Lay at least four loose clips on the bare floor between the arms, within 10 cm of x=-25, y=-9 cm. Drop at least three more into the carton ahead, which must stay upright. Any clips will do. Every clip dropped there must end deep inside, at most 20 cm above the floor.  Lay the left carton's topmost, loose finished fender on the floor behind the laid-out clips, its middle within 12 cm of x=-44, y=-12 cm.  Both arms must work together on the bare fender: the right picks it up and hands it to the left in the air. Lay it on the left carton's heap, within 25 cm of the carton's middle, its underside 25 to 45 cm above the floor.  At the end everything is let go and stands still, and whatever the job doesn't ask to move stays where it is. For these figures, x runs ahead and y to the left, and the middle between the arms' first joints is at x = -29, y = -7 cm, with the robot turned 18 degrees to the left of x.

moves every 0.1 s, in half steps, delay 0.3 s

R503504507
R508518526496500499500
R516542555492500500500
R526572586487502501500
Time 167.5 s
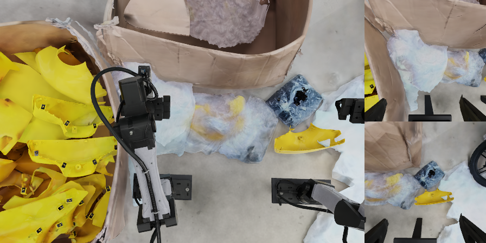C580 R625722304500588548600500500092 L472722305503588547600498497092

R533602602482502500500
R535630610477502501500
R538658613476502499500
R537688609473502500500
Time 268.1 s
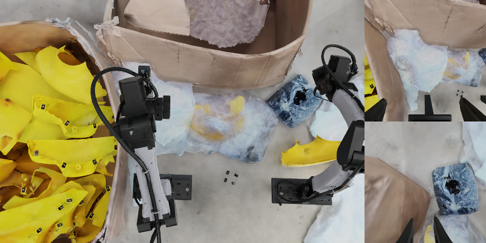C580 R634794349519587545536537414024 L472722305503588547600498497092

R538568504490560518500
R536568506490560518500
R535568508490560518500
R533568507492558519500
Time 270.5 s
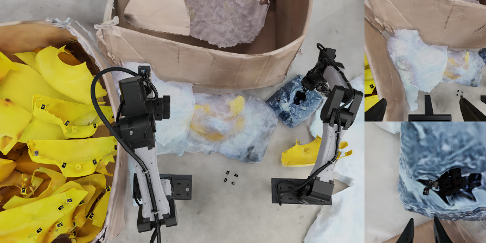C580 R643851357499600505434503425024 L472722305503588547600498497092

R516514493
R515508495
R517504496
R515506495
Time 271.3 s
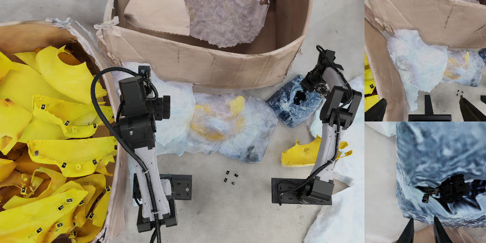C580 R644854356499600505432503426024 L472722305503588547600498497092

R501502496
hold
hold
R502504498501496496500
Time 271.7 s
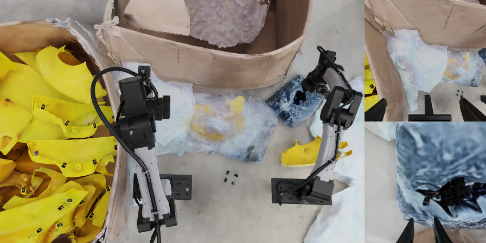C580 R645855356499600505432503427024 L472722305503588547600498497092

R506508499501494494500
R503518495499494496500
R501528488497496497500
R499528487497496497500
R498524489
R499518496
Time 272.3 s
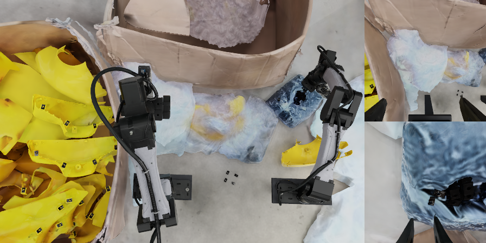C580 R646856357500600507432505427024 L472722305503588547600498497092

R499518496
R499518496
R500514500
R499512504
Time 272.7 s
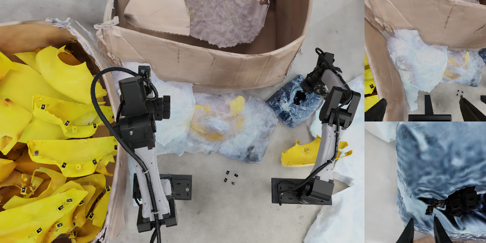C580 R646860356501600506432505427024 L472722305503588547600498497092

R501510504
R501508504
R500508502
R500508502
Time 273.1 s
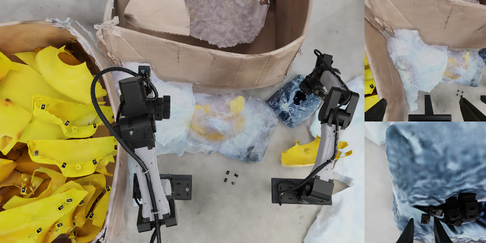C580 R645861356501600506432505427024 L472722305503588547600498497092

R500508500
R500508500
R498508500
R498508500
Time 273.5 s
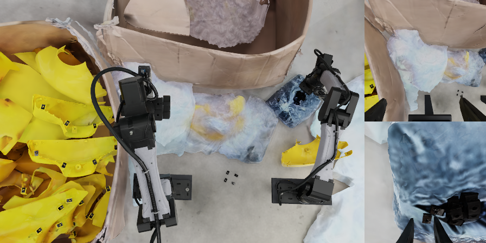C580 R646861356501600506432505427024 L472722305503588547600498497092

R498508500
R498508498
R498508498
R498508498498498500484
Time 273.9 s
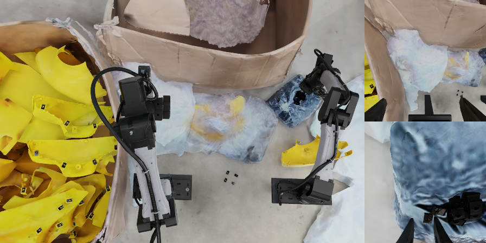C580 R646861356501600506433505426024 L472722305503588547600498497092

R498508498498498500484
R497508495498498500494
R497508495
R497508495
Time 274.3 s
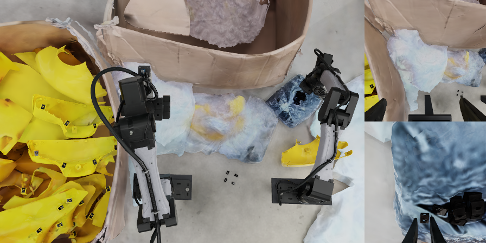C580 R646862357501600506433505426011 L472722305503588547600498497092

R497508495
R502488509502498498500
R505468524507498497500
R507454532511498496500
R509442541513498497500
R509414535511498496500
R508386530511498496500
R502360511504500499500
R497348495498500500500
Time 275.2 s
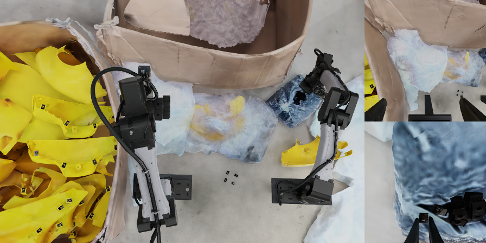C580 R646861357501600506433506426011 L472722305503588547600498497092

R498380500
R500418508
R501450506
R498458502
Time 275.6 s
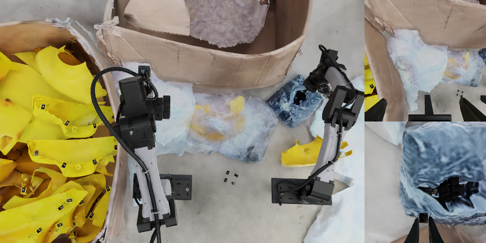C580 R646849355501600504434504425011 L472722305503588547600498497092

R499456506
R499456506
R501456513506500499500
R502460517508500500500
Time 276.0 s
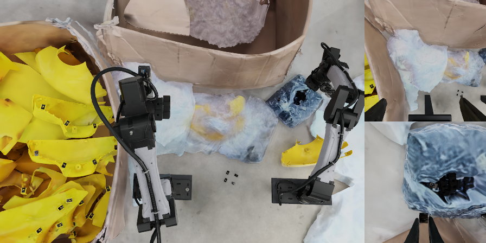C580 R646846355501600504434503425011 L472722305503588547600498497092

R501474513
R499494504
R497506497
R497508495
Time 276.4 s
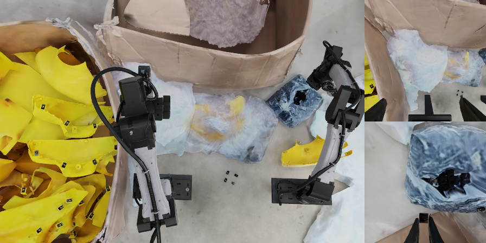C580 R646840357502600507434506425011 L472722305503588547600498497092

R497508497
R497506497
R496506499
R496506499
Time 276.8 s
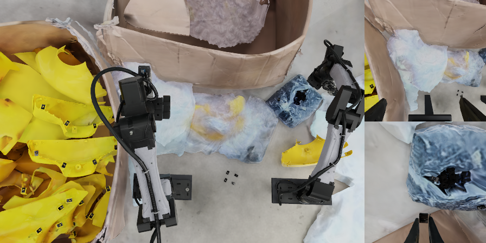C580 R646840356502600507434506425011 L472722305503588547600498497092

R497506497
R498506498
R498504498
R498504498
R498504498
R500504498
R500504498
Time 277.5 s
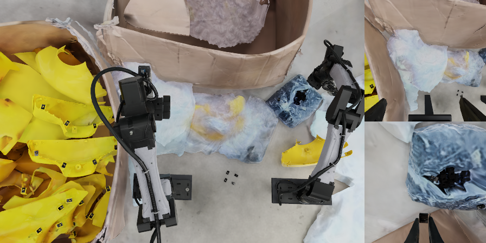C580 R646840356501600507434506425011 L472722305503588547600498497092

R500504498
R500504498
R497488495501492494500
R494472492502482490500
R494442490508470483500
R498400508518460475500
R498378518521454470500
R498380516522450468500
R499396504518450467500
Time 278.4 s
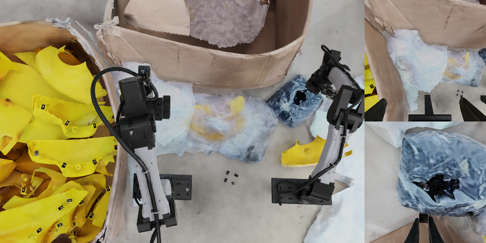C580 R644839350503600506442507419010 L472722305503588547600498497092

R499406494514450466500
R499408494512450466500
R498404498514448464500
R498400500516448465500
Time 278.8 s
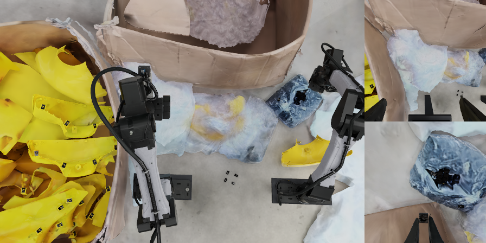C580 R642824351512598519465522409010 L472722305503588547600498497092

R497400497516448465500
R497402497514450466500
R495404497514450466500
R492404498516450467500
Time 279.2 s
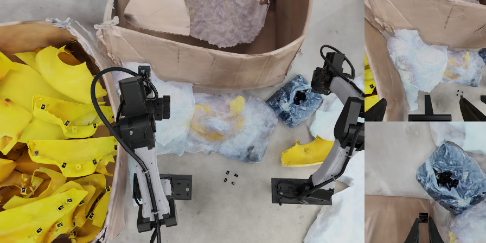C580 R640812349518594530492532406010 L472722305503588547600498497092

R490404498516450467500
R488402499514450464500
R486402499514450464500
R484400500516448467500
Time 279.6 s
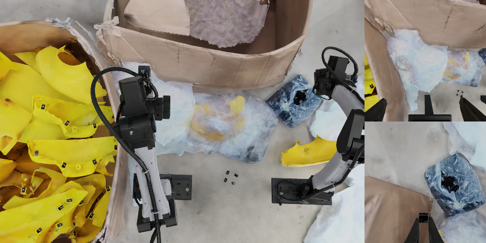C580 R638800347521588542520538410010 L472722305503588547600498497092

R483398502516450467500
R478398505515448469500
R470398508517448469500
R465398509517446471500
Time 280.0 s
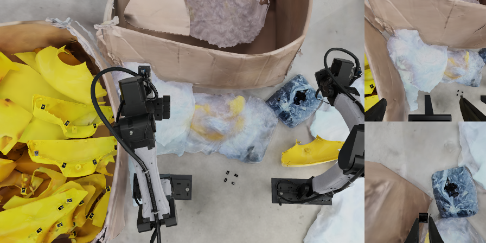C580 R636786346522582553547539421010 L472722305503588547600498497092

R461396510517446471500
R459394511515446471500
R456392515514446472500
R453382526519446471500
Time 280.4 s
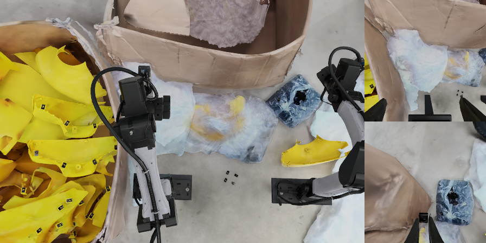C580 R633772347518575564570536438010 L472722305503588547600498497092

R451366534525446473500
R447360537525444473500
R444362539525444473500
R436368547527446473500
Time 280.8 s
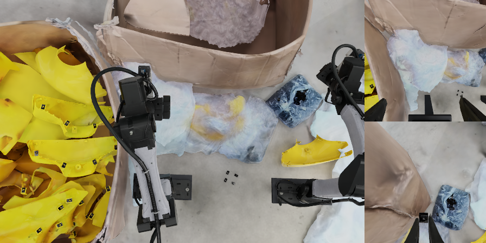C580 R627761348510571569587527459010 L472722305503588547600498497092

R427376551525446473500
R424400557522452476500
R424428563517458479500
R429456560510464482500
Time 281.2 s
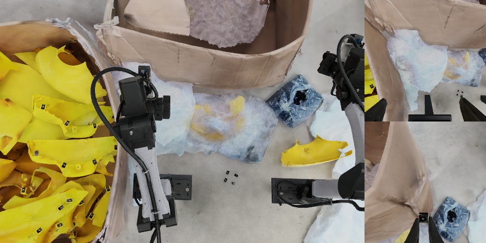C580 R618744354500564577597518485010 L472722305503588547600498497092

R430474564509470486500
R429478568511474488500
R429482568510478490500
R431488571510482492500
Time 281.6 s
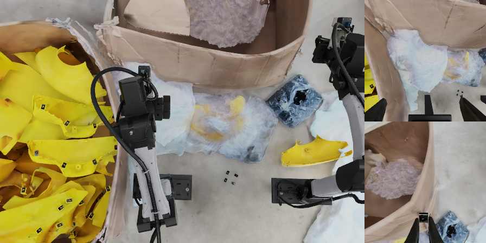C580 R608736363490560579599509505010 L472722305503588547600498497092

R438488566510486492500
R448490558508488494500
R458488550508492494500
R474486535507496495500
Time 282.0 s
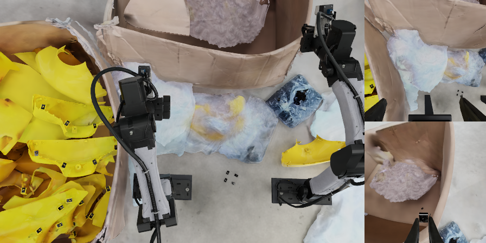C580 R597737374484559579599505516010 L472722305503588547600498497092

R479486530507496497500
R479486528507498497500
R479488528507498497500
R478490524505498497500
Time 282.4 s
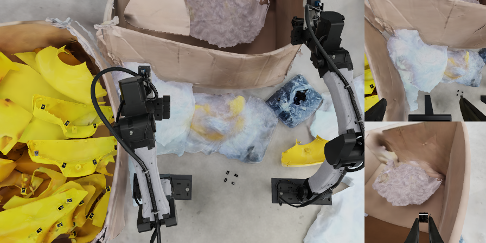C580 R591738379482558579598503521010 L472722305503588547600498497092

R483490523505498497500
R485488523505498495500
R485488523505498495500
R485490523505498497500
